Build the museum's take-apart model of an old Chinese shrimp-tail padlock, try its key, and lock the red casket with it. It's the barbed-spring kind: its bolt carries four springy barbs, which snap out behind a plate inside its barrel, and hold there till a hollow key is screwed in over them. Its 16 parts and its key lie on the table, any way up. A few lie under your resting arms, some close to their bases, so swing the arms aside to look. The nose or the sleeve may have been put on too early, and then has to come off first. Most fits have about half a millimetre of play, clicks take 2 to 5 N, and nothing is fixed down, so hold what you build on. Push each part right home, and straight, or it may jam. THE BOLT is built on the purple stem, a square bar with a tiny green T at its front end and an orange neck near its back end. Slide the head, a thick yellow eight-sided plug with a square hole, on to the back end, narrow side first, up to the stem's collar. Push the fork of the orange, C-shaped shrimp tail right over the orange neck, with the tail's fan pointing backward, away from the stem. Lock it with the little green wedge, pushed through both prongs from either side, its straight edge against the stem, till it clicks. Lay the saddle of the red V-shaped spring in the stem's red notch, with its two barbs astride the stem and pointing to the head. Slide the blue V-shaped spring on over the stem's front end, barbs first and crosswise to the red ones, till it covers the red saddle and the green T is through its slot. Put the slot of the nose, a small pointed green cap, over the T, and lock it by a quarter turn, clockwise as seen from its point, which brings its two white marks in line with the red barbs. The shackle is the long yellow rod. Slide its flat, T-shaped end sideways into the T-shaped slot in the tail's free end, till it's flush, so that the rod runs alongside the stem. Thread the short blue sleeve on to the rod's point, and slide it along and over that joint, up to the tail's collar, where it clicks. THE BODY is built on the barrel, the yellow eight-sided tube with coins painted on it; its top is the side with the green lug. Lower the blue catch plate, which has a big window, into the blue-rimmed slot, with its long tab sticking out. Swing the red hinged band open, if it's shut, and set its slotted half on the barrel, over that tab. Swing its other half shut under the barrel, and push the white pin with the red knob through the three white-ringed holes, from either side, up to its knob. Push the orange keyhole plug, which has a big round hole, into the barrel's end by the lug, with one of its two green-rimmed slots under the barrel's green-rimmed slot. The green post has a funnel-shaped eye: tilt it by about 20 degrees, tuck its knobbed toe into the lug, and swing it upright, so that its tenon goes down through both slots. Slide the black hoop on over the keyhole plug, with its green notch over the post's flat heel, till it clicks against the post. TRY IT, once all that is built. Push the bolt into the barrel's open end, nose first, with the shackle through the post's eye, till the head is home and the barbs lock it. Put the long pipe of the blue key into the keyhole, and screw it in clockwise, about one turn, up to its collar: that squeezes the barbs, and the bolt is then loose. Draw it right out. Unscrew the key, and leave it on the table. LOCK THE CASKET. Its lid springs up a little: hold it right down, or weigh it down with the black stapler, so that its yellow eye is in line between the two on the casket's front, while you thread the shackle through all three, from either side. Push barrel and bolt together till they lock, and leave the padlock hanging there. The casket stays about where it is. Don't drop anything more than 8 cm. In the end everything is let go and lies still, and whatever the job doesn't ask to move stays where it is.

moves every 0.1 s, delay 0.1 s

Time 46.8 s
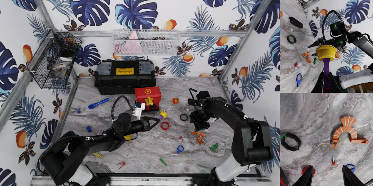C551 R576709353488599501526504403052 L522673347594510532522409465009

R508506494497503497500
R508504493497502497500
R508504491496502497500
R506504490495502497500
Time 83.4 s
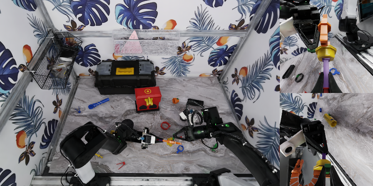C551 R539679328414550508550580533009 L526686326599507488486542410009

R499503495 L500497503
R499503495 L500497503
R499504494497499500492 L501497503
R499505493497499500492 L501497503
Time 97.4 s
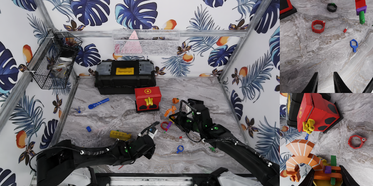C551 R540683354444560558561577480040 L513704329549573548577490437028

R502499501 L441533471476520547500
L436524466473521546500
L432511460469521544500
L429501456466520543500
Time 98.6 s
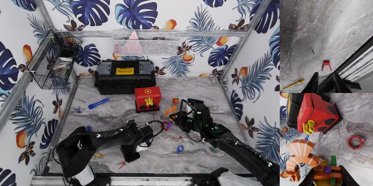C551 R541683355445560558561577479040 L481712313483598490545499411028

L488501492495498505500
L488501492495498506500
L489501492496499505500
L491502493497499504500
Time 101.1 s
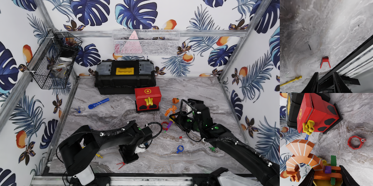C551 R541683355445560558561577479040 L478714311476596484546497411028

L494518498501501505500
L494515498501500503500
L494512499
L495512499
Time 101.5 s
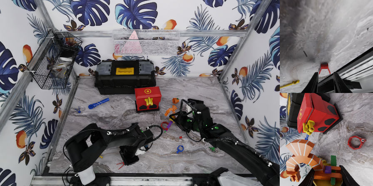C551 R541683355445560558561577479040 L477719310472595482546497411028

L494512499
L494513499
L493513499
L494510499
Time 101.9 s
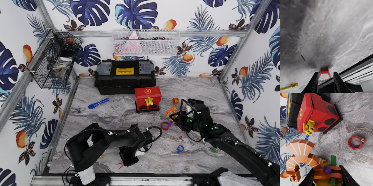C551 R541683355445560558561577479040 L477722309472595482546497411028

L495507500
L496505500
L496504500
L495504500
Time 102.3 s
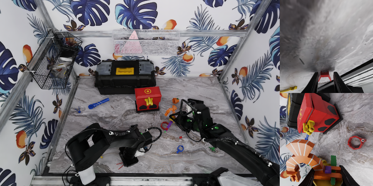C551 R541683355445560558561577479040 L477723309473595483546497411028

L495504499
L495503499
L497502500
hold
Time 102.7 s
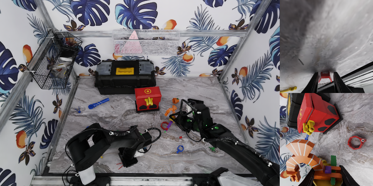C551 R541683355445560558561577479040 L476724309472594483546498411028

hold
hold
hold
L500500499500500500472
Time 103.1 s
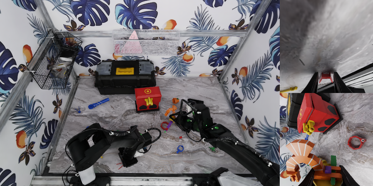C551 R541683355445560558561577479040 L475724309471594484546499411028

L500500500500500500472
L500500500500500500487
L500499500500500500487
L500499500500500500487
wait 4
R493502493498495501490 L501482501499506499490
R485505486496490502490 L502464502499512497490
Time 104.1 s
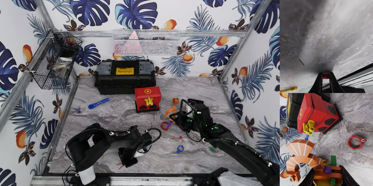C551 R541683355444560558561577479040 L475724309471594484546499411014

R479507481495485502490 L514460506501524490490
R475509476493482502490 L525463509504534482490
R473509473493480502490 L528472508506541481490
R474509470493480502490 L529478508507544482490
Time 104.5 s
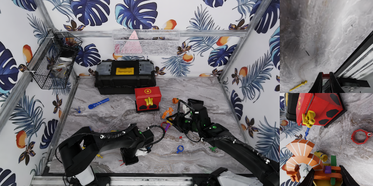C551 R536684351437560549560578482040 L480715311479597491527497404014

R474509468492479502490 L534478509509546481490
R475510467492479501490 L537476510511547480490
R476509467492480501490 L539473510513548479490
R478508467492480501490 L541470509514548480490
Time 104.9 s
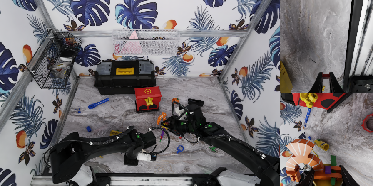C551 R528686345429561534561578487040 L487709311493600504484503401014

R480508467492481502490 L540468507516547481490
R481508467491481502490 L540466505518547482490
R482508467491482502490 L540462504520547481490
R484506467492482501490 L540459502522546481490
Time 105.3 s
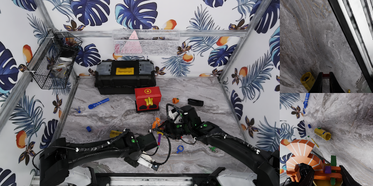C551 R522688338423561518561579492040 L496702311513598515444520419014

R486505468492483502490 L538457500523544482490
R487505469492484502490 L536457498524542484490
R489506471493486501490 L532458498523538485490
R491506473493487500490 L530458497523534485490
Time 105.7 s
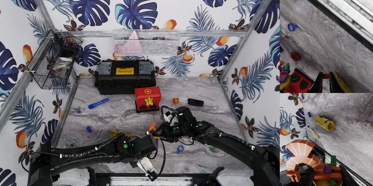C551 R517689332420560504560580495040 L505691310534591523421541454014

R492505475494488500490 L529468497519527486490
R492505477494489500490 L528479495515521487490
R495505480495491500490 L522487498510513490490
R498504484495493500490 L516490500506508492490
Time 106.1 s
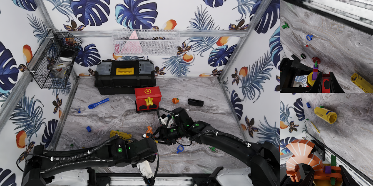C551 R514690327420560496560580497040 L510686307548584526417553482014

R501503488496495500490 L514487502504504492490
R501503489497495499490 L512487502503503493490
R502503489497495499490 L511488502503503493490
R502503489497496499490 L510488501503502493490
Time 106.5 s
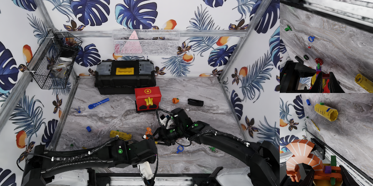C551 R513690326420560494560580498040 L511685307550583526417554487014

R502504490497496499490 L509489501502502494490
R501503493498498500490 L506492501501501495490
R501502495 L503495500
R500502497 L502497500
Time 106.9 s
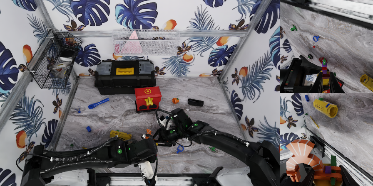C551 R514690324420560490560580498040 L514683308554580527419558489014

R501502498
R501502499
R501503499 L499502499
R501502499 L499502498
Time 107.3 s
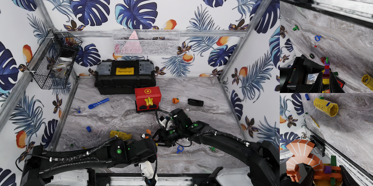C551 R513690324420559490560580498040 L514682308555579527420559490014

L499502498
L499501499
hold
hold
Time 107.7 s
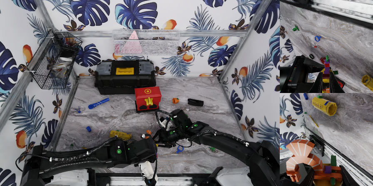C551 R514691323421560489560580498040 L514683308555579527420559490014

hold
L500503499498501499490
L501504498497502497490
L502506498496504495490
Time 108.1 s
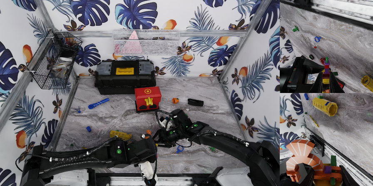C551 R514691324420559490560580498040 L514683307555579525420559490014

L504504499496504493490
L505500500498504494490
L506497500499503495490
L506496500500502496490
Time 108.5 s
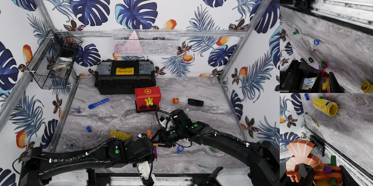C551 R514691323420559490560580498040 L513686306559578521422562489014

L504497501
L503498501
L503498501
L502499501
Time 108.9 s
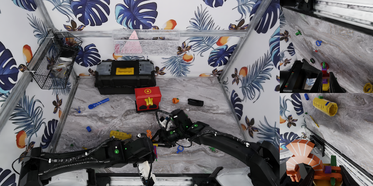C551 R514691323420559490560580498040 L514685306561577520423563490013

hold
hold
hold
hold
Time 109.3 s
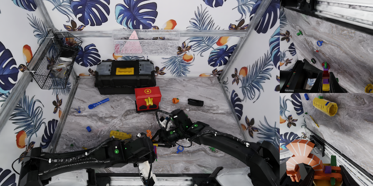C551 R514691323420559490560580497040 L515685306562576520424564490013

L500501501500500501490
L501501500499501502490
L502502500
L503502500499502503490
L503501499499502502490
L502498500
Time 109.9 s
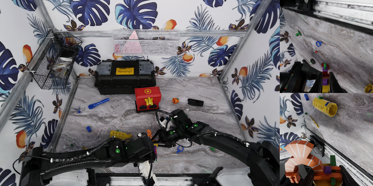C551 R514691324420560490560580498040 L515686307561577519423563491013

L502497499
L502497499
L501497499
L501498499
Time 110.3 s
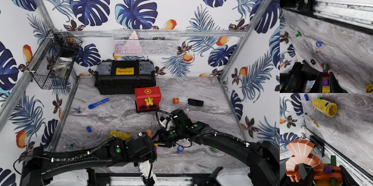C551 R514691324420560490560580498040 L515686307561577518423563491013

hold
hold
hold
hold
